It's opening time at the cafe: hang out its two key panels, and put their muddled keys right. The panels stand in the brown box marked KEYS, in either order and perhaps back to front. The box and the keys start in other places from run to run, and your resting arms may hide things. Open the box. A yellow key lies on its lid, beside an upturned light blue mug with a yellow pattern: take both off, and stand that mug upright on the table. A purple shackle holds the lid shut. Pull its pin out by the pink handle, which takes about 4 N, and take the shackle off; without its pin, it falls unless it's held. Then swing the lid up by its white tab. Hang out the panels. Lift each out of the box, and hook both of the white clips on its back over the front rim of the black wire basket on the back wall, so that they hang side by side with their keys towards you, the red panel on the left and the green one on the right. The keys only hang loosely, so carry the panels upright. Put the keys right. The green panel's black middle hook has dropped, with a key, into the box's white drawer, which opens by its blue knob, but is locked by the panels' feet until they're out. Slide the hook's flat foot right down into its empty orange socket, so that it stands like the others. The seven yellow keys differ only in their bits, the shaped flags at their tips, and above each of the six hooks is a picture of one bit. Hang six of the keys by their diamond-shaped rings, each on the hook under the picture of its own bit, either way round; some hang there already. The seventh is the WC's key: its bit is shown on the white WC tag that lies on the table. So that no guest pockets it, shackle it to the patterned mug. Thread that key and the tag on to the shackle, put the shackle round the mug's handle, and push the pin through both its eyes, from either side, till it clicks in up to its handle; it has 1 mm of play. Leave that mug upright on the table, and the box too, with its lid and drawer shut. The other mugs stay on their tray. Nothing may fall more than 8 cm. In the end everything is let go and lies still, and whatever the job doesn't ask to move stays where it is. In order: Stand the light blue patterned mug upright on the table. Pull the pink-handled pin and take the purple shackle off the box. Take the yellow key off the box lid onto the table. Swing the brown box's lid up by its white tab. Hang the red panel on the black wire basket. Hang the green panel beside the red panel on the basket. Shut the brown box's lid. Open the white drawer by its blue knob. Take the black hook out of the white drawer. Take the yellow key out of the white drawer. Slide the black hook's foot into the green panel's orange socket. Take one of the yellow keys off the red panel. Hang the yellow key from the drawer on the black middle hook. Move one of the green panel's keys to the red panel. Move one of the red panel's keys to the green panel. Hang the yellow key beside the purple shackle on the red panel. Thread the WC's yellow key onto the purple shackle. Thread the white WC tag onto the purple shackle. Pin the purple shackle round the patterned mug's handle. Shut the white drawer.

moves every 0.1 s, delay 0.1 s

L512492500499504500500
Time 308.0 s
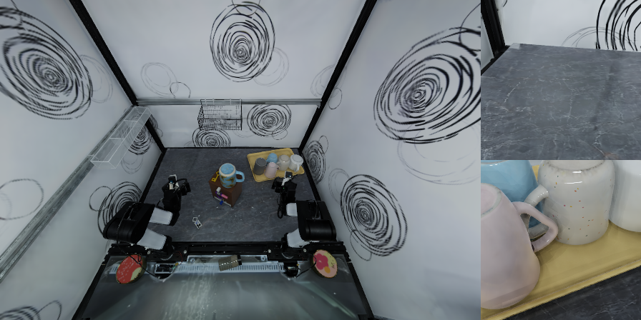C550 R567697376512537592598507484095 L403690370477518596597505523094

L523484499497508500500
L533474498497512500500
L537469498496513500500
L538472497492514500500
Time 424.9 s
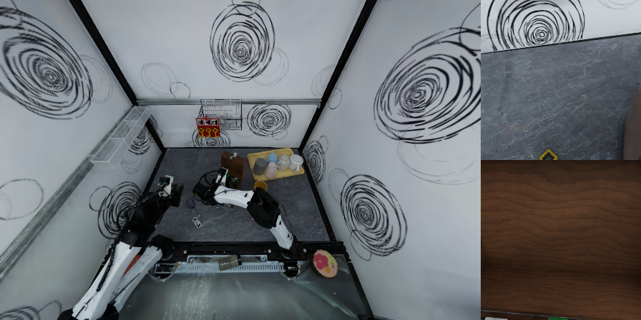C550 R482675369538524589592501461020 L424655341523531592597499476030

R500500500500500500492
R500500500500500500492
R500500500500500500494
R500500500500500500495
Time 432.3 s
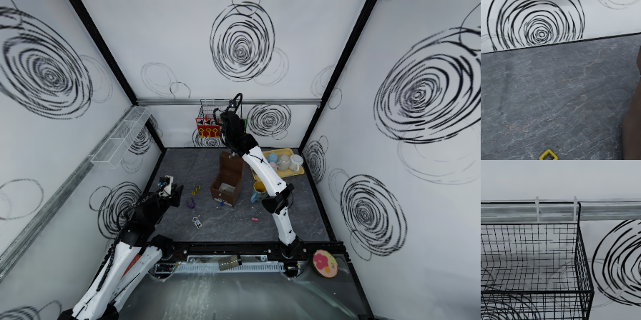C550 R491603410502513599600502498009 L424655341523531592597499476030

R483517537508497499500
R485514533509497499500
R487511531509497499500
R489510525507497499500
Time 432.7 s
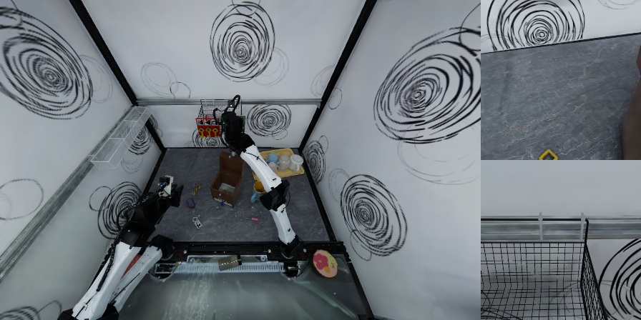C550 R489605418501506600600501499009 L424655341523531592597499476030

R488511523507498499500
R488511521506498499500
R489511522507498500500
R491512520505498501500
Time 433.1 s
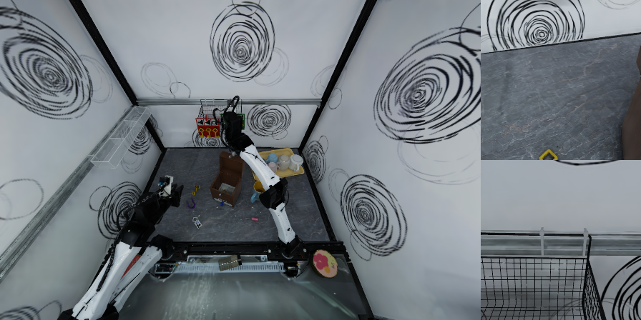C550 R488604422500500600600500500009 L424655341523531592597499476030

R492512520505498501500
R493513521505498501500
R493513523505499502500
R493514523505499501500
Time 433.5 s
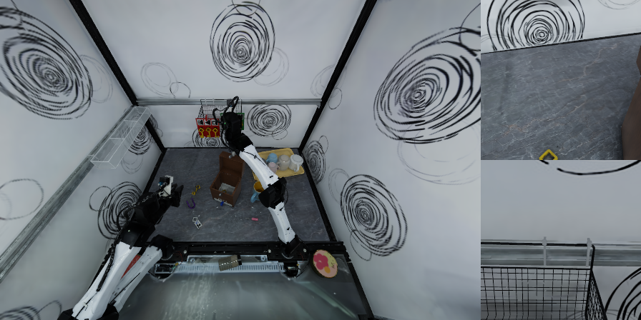C550 R488604424500496600600500500009 L424655341523531592597499476030

R493514520504499501500
R494514516503499500500
R495513514
R496514514
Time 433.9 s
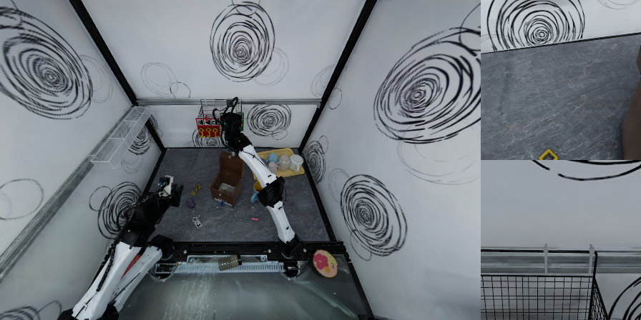C550 R487604426500492600600500500009 L424655341523531592597499476030

R496514514
R496514514
R496514512
R496514508
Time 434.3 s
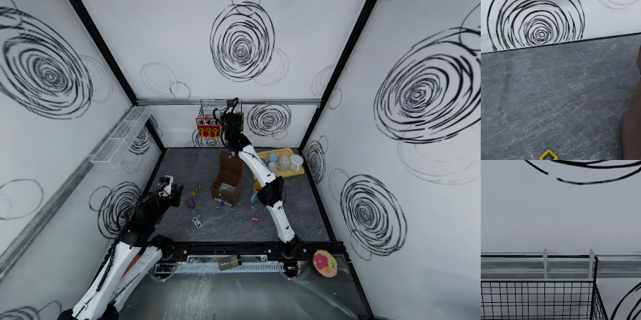C550 R487604428500490600600501500009 L424655341523531592597499476030

R497510504
R499505501
R500503501
R500503501
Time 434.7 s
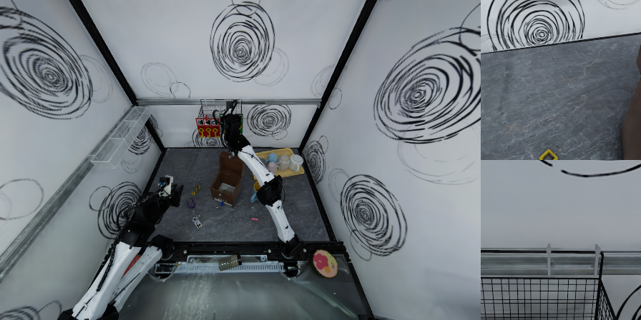C550 R486607429499490600600501501009 L424655341523531592597499476030

R500503500
hold
hold
hold
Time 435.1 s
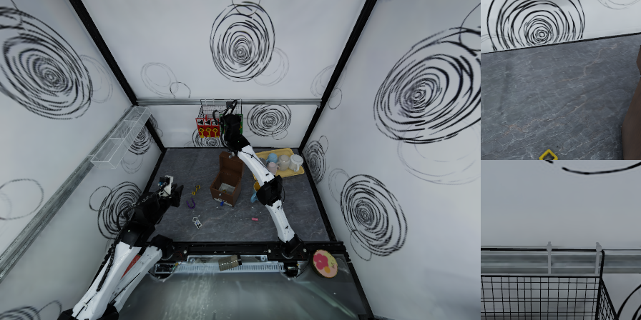C550 R486607430499490600600501501009 L424655341523531592597499476030

R499506498
R498511497
R498513495499499500500
R500505491
R501499491
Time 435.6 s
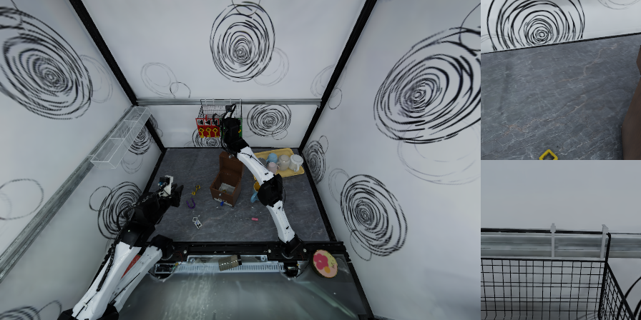C550 R485613430499492600600500501009 L424655341523531592597499476030

R500501492
R500503492
R499505492
R499508492497499498500
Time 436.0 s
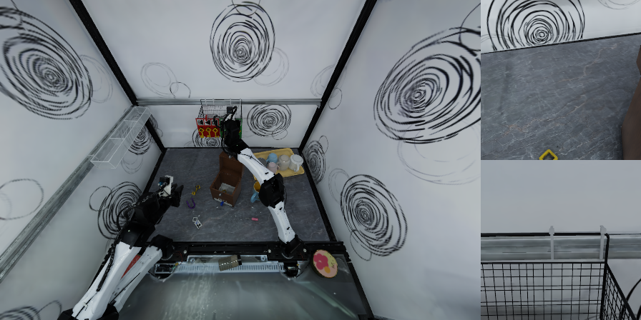C550 R486614430499488599600503501009 L424655341523531592597499476030

R499511492496500497500
R499514492495500497500
R499513492494500497500
R499513493493500496500
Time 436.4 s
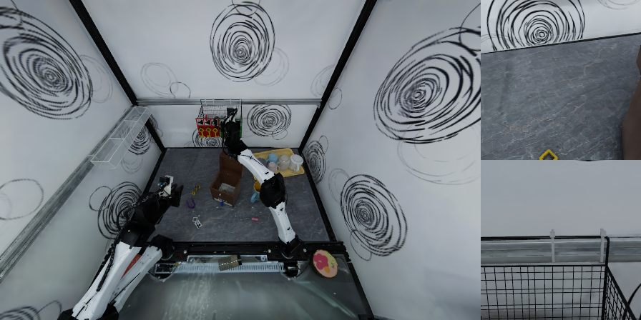C550 R486614429498485599600504502009 L424655341523531592597499476030

R499513494492501496500
R499512494492501496500
R499513494492501496500
R499512494492501496500
R499512495492501496500
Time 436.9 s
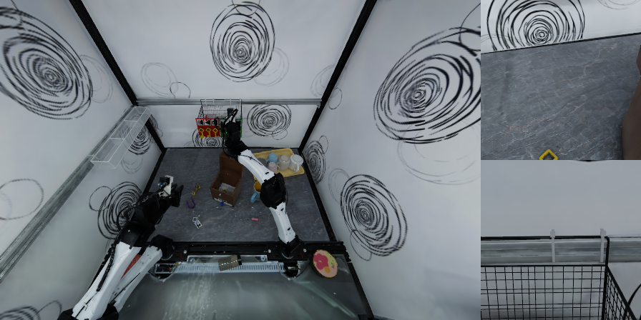C550 R486614429498485599600504502009 L424655341523531592597499476030

R499512495493501497500
R499512495493501497500
R501512496493501497500
R501512497493501497500
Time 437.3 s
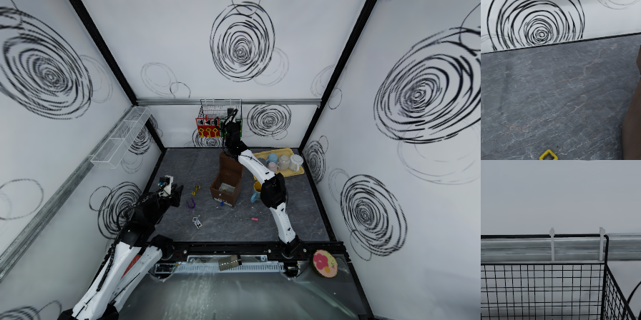C550 R486614429498485599600504502009 L424655341523531592597499476030

R500512497493501497500
R500511497493501497500
R500511497494501497500
R500511498494501497521 L511495509499501500506
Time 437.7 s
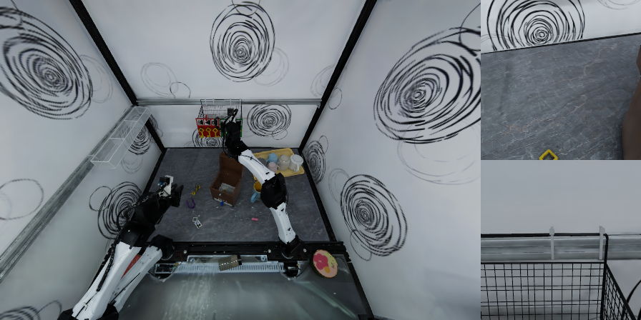C550 R486614429498486599600504502009 L424655341523531592597499476030

R500511498494501497521 L522489517498502500506
R499507497495501497513 L520488517
R500495488500500500500 L520483520501500499500
R499488480503499501500 L521478522502498498500
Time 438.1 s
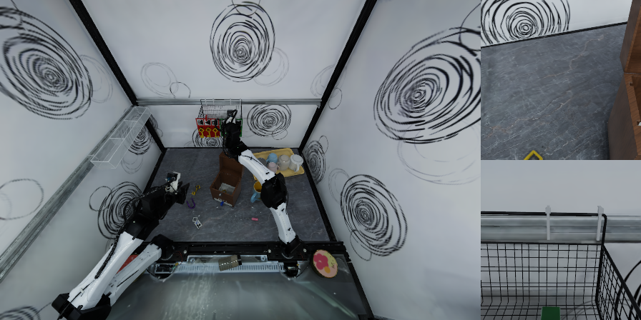C550 R487619429500492600600500500029 L431655345527537589596500471036

R499484474506499503500 L527473526502499497500
R500477470508497504500 L531474529502499497500
R503474467509497505500 L530477528502498497500
R506474467509497505500 L530476526502498497500
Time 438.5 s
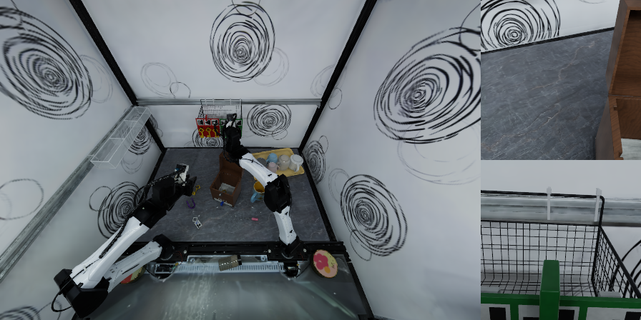C550 R487622422499496600600498501029 L440651353528539587595499469036

R511480468507496505500 L530475526502499497500
R514488468505495503500 L530473525502499497500
R516495469502494502500 L530475525502499498500
R515498468502493502500 L532478525501499498500
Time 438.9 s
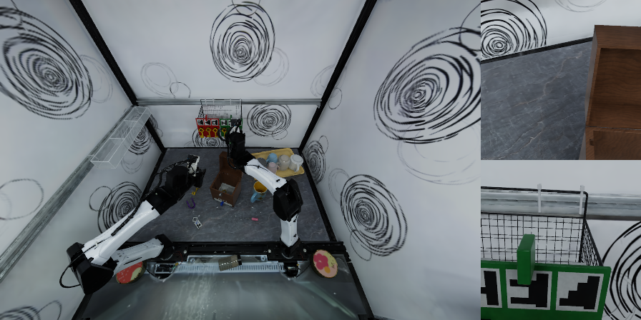C550 R493622412497496600600498503029 L451646361530541586595499468036

R515500468501492502500 L532480525500499499500
R514502468501492502500 L531481524499500499500
R513503468500491502500 L531485523498500500500
R513505468500491502500 L531491522497500501500
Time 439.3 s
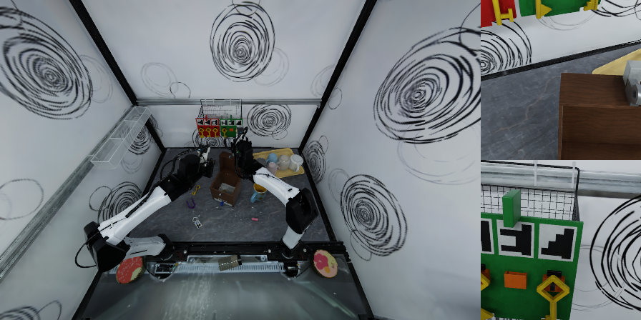C550 R499626400492501600600496508029 L463639370532540586594498466036

R513506470499492502500 L532495521496500502500
R514509470498492501500 L533502521495501503500
R514511471497492501500 L533506520494501504500
R514514471496492500500 L532510519494501504500
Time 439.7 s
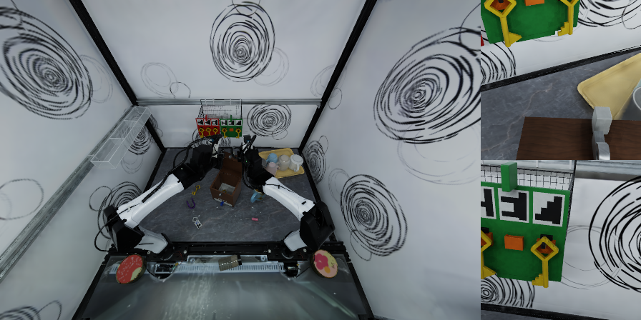C550 R505630388486505599599497514029 L475635378534542584593497464036

R514516471496492500500 L529513517494500504500
R514517470495492500500 L525515514494500504500
R513518471495492500500 L522515512495500504500
R513518471494492500500 L513511507496499503500
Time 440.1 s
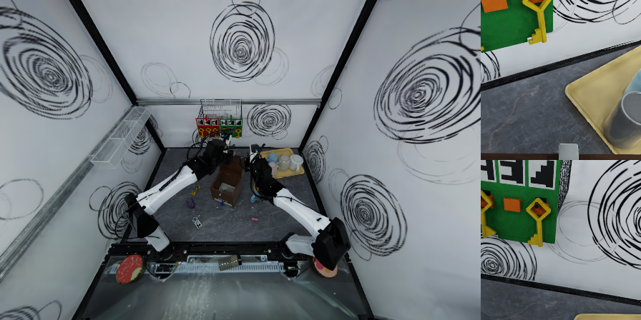C550 R514636376480511597598497520029 L487638385534547581592498462036

R512519471494492499500 L505508502497499502500
R512521471493492499500 L500505499498499502500
R512522470493491499500 L499503499
R512523470492491499500 L499502499
